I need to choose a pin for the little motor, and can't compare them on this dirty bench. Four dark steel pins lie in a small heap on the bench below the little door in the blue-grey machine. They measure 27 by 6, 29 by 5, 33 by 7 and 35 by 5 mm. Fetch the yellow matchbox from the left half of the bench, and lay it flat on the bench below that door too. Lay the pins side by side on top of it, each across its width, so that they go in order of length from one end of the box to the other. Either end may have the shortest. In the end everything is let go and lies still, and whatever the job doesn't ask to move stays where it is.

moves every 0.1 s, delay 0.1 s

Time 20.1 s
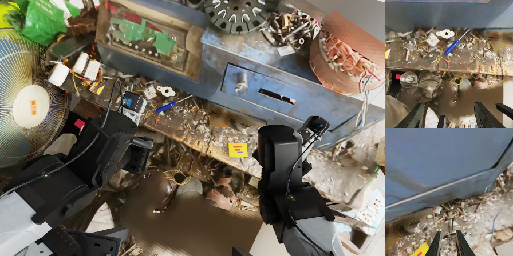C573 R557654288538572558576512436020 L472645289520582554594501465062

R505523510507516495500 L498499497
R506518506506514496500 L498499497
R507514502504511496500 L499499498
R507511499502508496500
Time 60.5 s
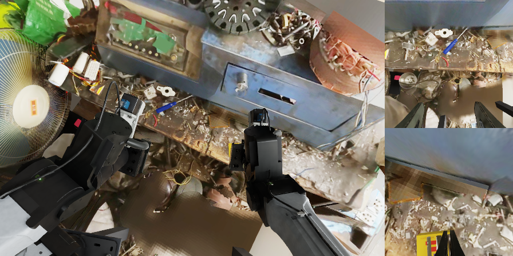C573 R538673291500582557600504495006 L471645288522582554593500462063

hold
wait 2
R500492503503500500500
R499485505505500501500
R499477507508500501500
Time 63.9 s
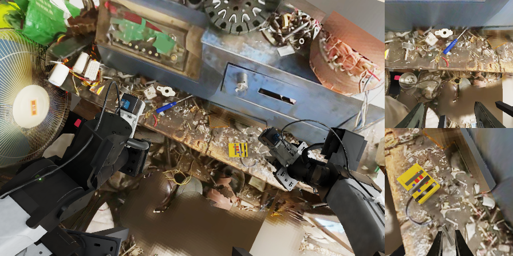C573 R553673284460582541567495574017 L471645288522582554593500462063

R501498502
R500499501
hold
hold
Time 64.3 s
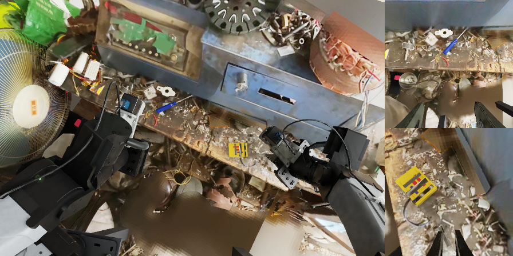C573 R554672285460581543567494574017 L471645288522582554593500462063

R500503499499500500500
R499506498497500501500
R499508497496500501500
R499506497
R499506496497500501500
R498507496497500501500
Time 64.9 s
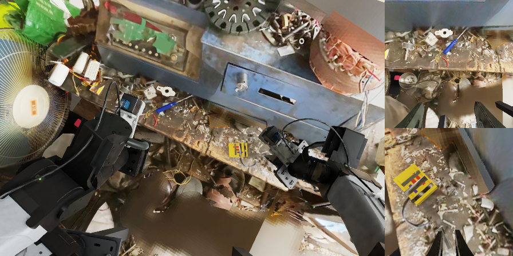C573 R553674285459582541567496574017 L471645288522582554593500462063

R498507496497500501500
R499506495497500500500
R500505496
R500504496
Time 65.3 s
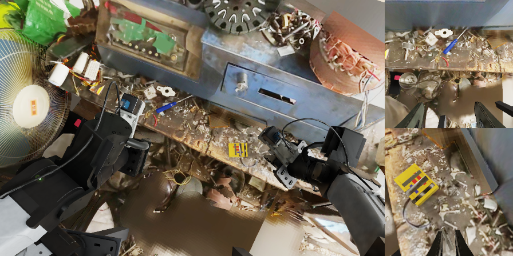C573 R553675285457581540566498575018 L471645288522582554593500462063

R500504496
R500504497
R500504497
R500503497
R500502497
R500502497
R500502497
R500502497
R500502497
R501502497
R501502498
R501502498
R500502498
R500501498
R500501498
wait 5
R500502499
R500503499
R500503498
R500503498
R499503498
R499503498
R500503498
R500503498
R500503498
R499503498
R500503498
R500503498
R500503498
R499503498
R500503498
R500503498499500501489
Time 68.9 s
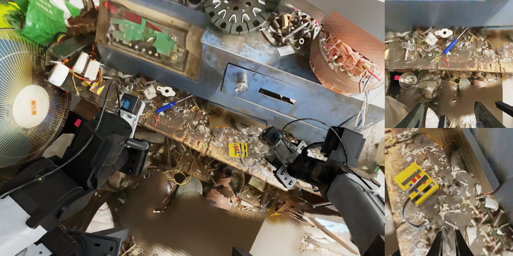C573 R553675285458582539567499575018 L471645288522582554593500462063

R500503498499500501489
R501503499
R502503500
R502503500
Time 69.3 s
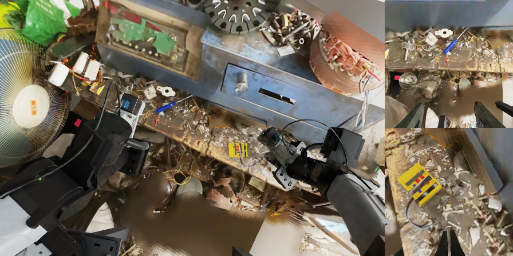C573 R552675284456581539566500575006 L471645288522582554593500462063

R502503500
R503496503502501498500
R504489506505501497500
R505481509508501496500
R506473512510501496500
R495464515509507499500
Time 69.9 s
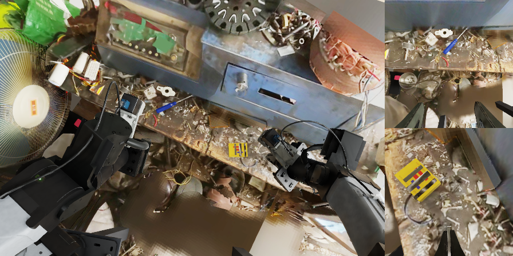C573 R554675284461583540567496574005 L471645288522582554593500462063

R484458515507513502500
R475466513505520506500
R472476512503525509500
R472485509500528511500
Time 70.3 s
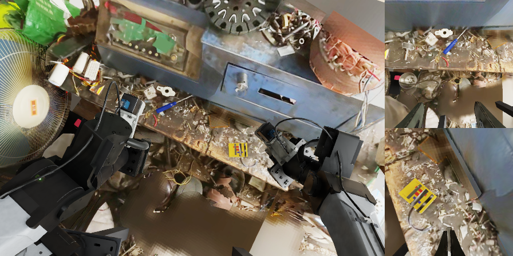C573 R550667286469581549574488567005 L471645288522582554593500462063

R473487509499530511500
R474487510501531511500
R475487511502532511500
R477487510502532511500
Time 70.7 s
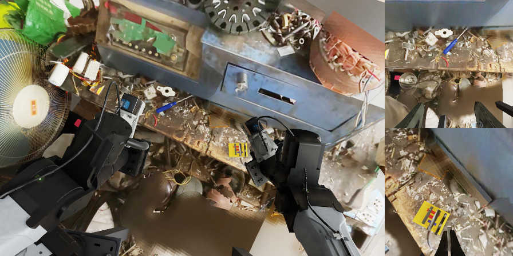C573 R540667287478581555588491547005 L471645288522582554593500462063

R477486511502533511500
R478485512504533511500
R479485513505531510500
R485486513505525509500
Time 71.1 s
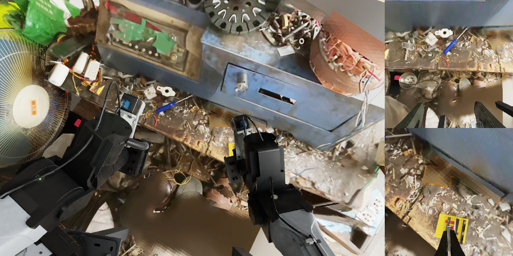C573 R532667287490581558597495523005 L471645288522582554593500462063

R492491513504518508500
R494491515505512507500
R492493514504507506500
R491495511503504505500
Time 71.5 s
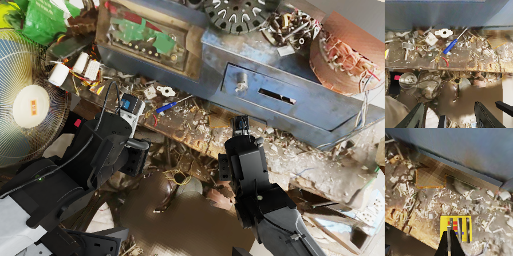C573 R531669287499581559600496506005 L471645288522582554593500462063

R490496510502502505500
R490496510502502505500
R489497509502501505500
R489495510503501506500
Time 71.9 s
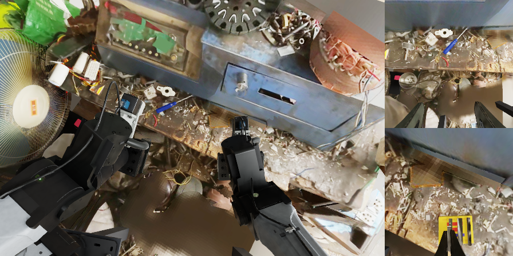C573 R531671287502582558600496503005 L471645288522582554593500462063

R489493510503500506500
R490492508503500506500
R490491508503500505500
R490491508503500505500
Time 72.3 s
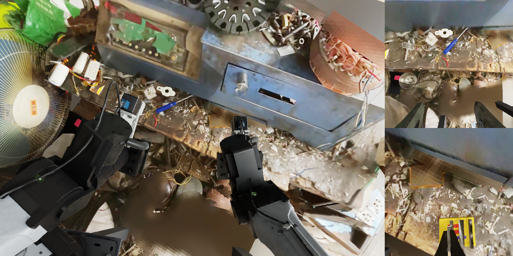C573 R531672287502582558600496502005 L471645288522582554593500462063

R490491508503500505500
R491492508503500505500
R492492507502499504500
R493493506502499503500
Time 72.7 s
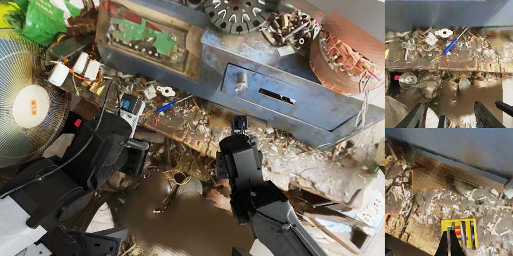C573 R530671288501581559600498501005 L471645288522582554593500462063

R494493506502499503500
R496495504
R498496503
R499497502
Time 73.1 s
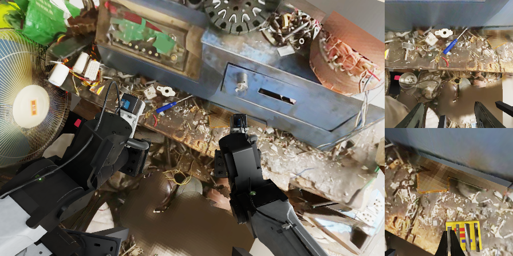C573 R529670289499580560600500502005 L471645288522582554593500462063

R500497502
R500498501
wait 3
R501502500499500499500
R501505499
R501506498498500499500
R502509497496500498500
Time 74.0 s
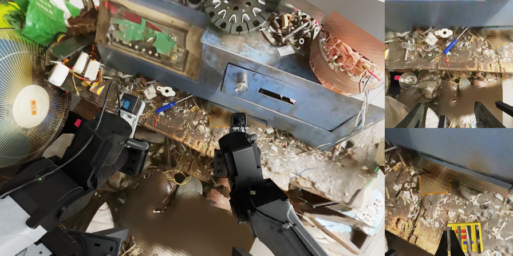C573 R528670289498580560600501502005 L471645288522582554593500462063

R503512495495500498500
R503511495496500498500
R503510495496500498500
R502509496496500498500
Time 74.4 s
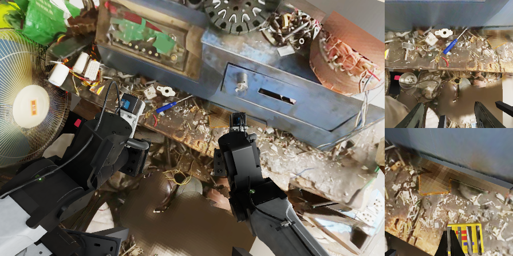C573 R528670289498580560600501502005 L471645288522582554593500462063

R503509496496500498500
R502508496497500498500
R502507496497500498500
R502506496
